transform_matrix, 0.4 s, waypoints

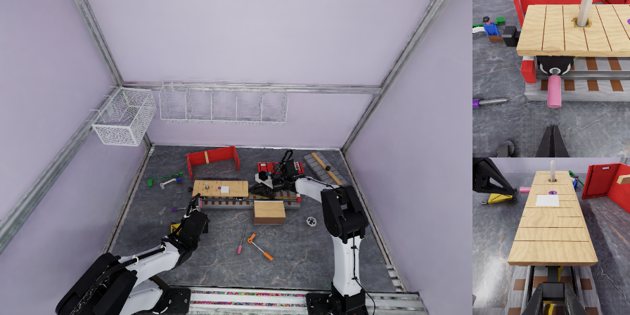R 414 -23 74, -2 92 -38, 100 2 0, 20. L 300 213 60, 82 4 -58, 4 -100 -1, 0. Camera -51 50 859, 64 1 -77, 3 -100 1
right matrix: -0.004 1.000 -0.016 0.414 0.383 0.017 0.924 -0.023 0.924 -0.003 -0.383 0.074; gripper: 0.020
left matrix: 0.577 0.041 0.816 0.300 0.019 -0.999 0.037 0.213 0.816 -0.006 -0.577 0.060; gripper: 0.000

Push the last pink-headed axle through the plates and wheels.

right matrix: -0.004 1.000 -0.016 0.414 0.383 0.017 0.924 -0.023 0.924 -0.002 -0.383 0.074; gripper: 0.000
left matrix: 0.562 -0.001 0.827 0.300 -0.009 -1.000 0.005 0.212 0.827 -0.010 -0.562 0.062
